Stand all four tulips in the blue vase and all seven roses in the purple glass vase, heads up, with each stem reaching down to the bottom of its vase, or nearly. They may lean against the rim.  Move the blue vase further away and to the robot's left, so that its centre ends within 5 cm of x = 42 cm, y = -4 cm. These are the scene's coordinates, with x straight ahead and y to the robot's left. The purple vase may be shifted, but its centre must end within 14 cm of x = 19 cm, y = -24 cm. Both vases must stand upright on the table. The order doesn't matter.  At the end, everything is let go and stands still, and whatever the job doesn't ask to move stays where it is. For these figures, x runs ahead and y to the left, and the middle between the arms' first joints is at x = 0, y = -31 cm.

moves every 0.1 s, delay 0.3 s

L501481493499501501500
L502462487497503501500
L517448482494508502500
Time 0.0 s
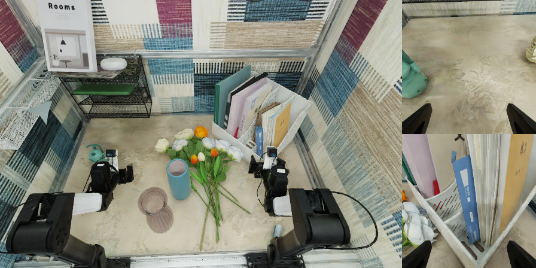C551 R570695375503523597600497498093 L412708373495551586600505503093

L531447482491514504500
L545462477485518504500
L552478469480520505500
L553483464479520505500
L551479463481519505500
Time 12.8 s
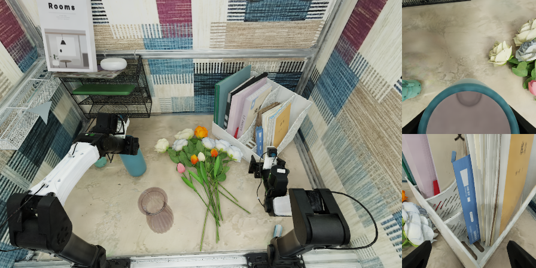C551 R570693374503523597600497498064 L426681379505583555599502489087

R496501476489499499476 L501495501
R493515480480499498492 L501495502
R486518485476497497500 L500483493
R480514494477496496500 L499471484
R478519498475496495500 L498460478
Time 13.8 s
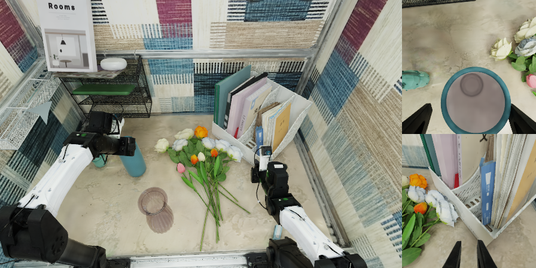C551 R557686365494545589599493510022 L424669372503581559600503491092

R474510498482497496500 L496499483512501497500
R471509497482496496500 L496491487518501497500
R471511495480497495500 L495489491523501497500
R474509497482498495500 L496495492521501497500
R469508496482497495500 L496495492522502498500
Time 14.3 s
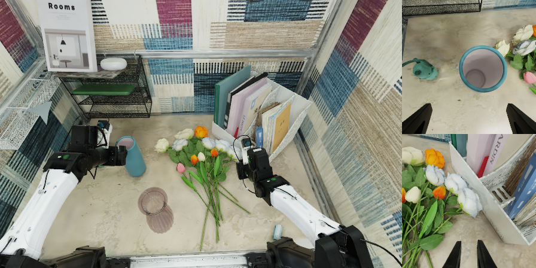C551 R545689366489564576597491521022 L420666362502573569600503495092

R470510493481497494500 L497493495524503498500
R471509494482497495500 L497495494522503498500
R469509493481496494500 L498494493523503499500
R468510491480496493500 L498493494524503499500
R468509491481496494500 L499494493523503500500
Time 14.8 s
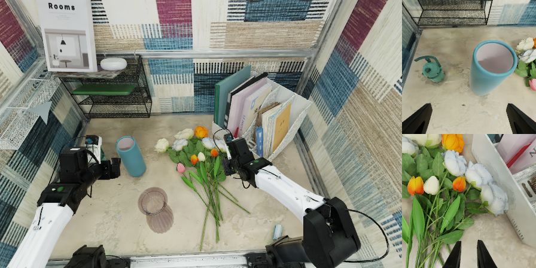C551 R529690367488579560594491531022 L414671354498558582600502501092

R466511489480496494500 L498494493523503500500
R467512487479496493500 L499493493524503501500
R465512487479495493500 L498494492523503501500
R464513484479495493500 L499494492523503502500
R466514481479495493500 L500492492523503502500
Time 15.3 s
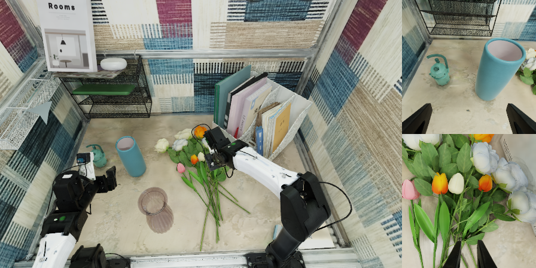C551 R514692369490589544591491539022 L409674348494539592600500506092

R467513481479495493500 L501493492522503502500
R479511482483497493500 L503491494518504502500
R484511481484497494500 L506487499514505502500
R489510480485498494500 L509485502510506501500
R487509483487498495500 L509488502507506501500
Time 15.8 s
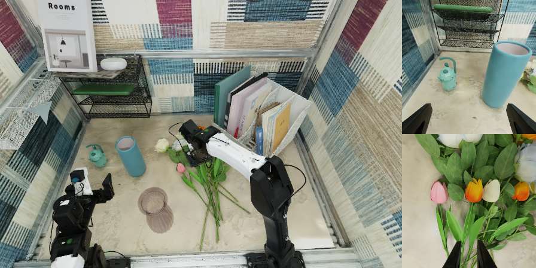C551 R496695369491596526587495548022 L405677343489519598599501511092

R488510483488498495500 L509491501506505501500
R491510483489498495500 L508493501505505501500
R494508484490498495500 L507495501504504500500
R495507486491499495500 L505496501503503500500
R496507486491499495500 L504498500
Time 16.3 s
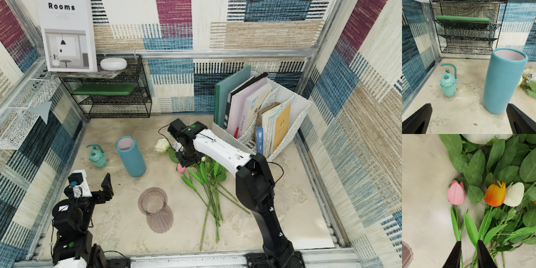C551 R490697367493598517586497552022 L406675343491513599600501509092

R496508487491499496500
R497508486491499496500
R499508486492499496500
R501506487493499496500
R503505488494499496500
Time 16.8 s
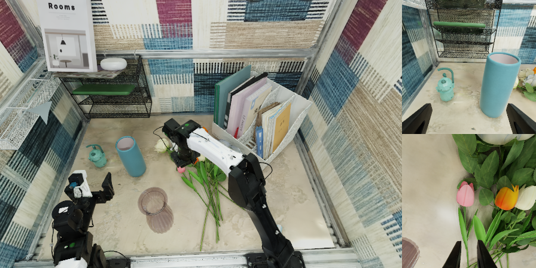C551 R486697366494599512585499553022 L407673343494509599600501506092

R503505489495500496500
R504506490495500496500
R503506490495500497500
R503505491496500497500
R502503494497500498500
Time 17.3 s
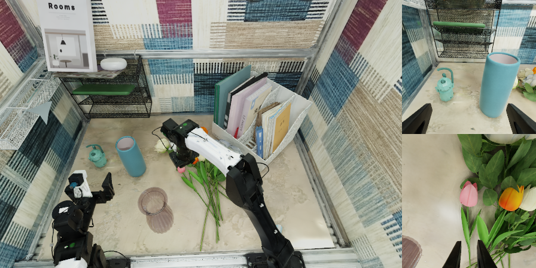C551 R485697365494599510584499554022 L407673344494509599600501506092

R501501497
hold
hold
hold
hold
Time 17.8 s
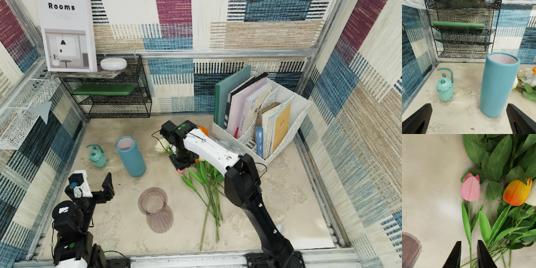C551 R486699363497600507584499554022 L407673344494509599600501506092

R499515501
R499528501500499500500
R500537500
R498527502501498501500
R495521505503498503500
R495518506503498503500
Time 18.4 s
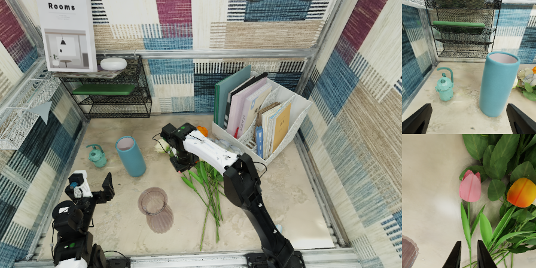C551 R487707361500600504584498554022 L407674343494510599600501506092

R497520504502498502500
R497517503502498502500
R498516503
R499515502
R499513502
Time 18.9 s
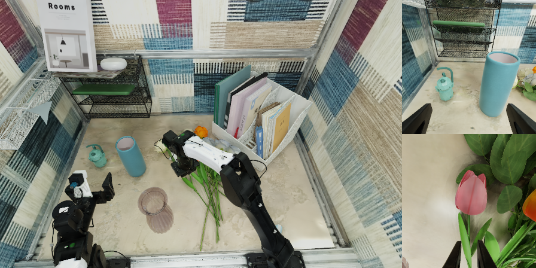C551 R486713362498600505584499554022 L407674343494510599600501506092

R500514501
R501515501
R501514500
R501511500
R501508500
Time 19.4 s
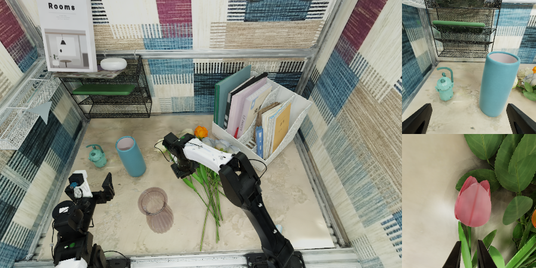C551 R486716362497600506584499554022 L407674343494510599600501506092

R502507500
R502506499
R503507499
R502505499
R501503500
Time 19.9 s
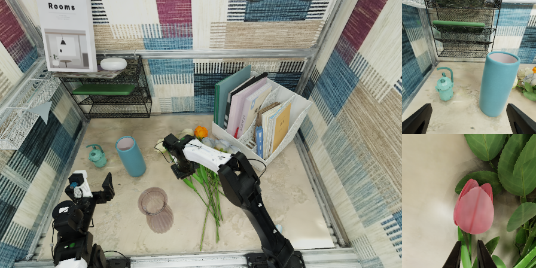C551 R486718363497600506584499554022 L407674343494510599600501506092

hold
hold
hold
hold
hold
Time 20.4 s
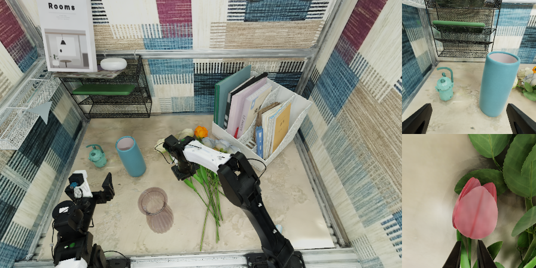C551 R486719362497600506583499556022 L407674343494510599600501506092

R501500500500501500495
R501500500500501500495
R500499500500501500494
R500498500500500500494
R500498501500500500494
R500498501500500500495
R499498500500500500495
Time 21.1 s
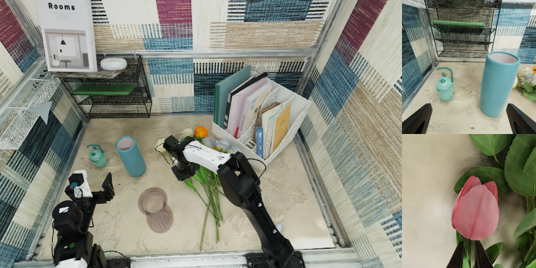C551 R486719362497600506583499556014 L407674343494510599600501506092

R499498500501500500495
R499498501501500501495
R499498502
hold
hold
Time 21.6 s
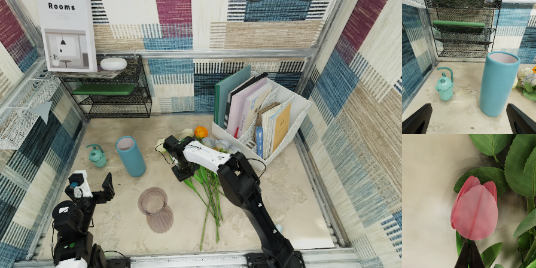C551 R486719362497600506583499556004 L407674343494510599600501506092

R500498500500500500507
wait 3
R499475501
R499451501
R498432501504500503500
R501427498506499505500
R504430493509498508500
R499427494514498513500
R493426495518497517500
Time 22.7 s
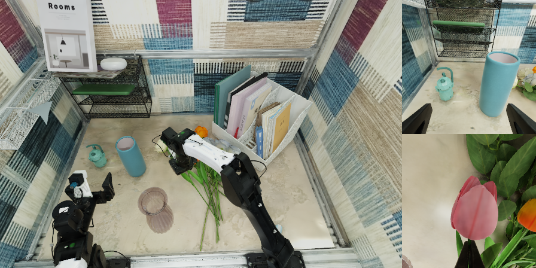C551 R484705365493599510583500556004 L407674343494510599600501506092

R487430497520496518500
R481435500522495519500
R478439502522495520500
R478440503522495520500
R478435504523496521500
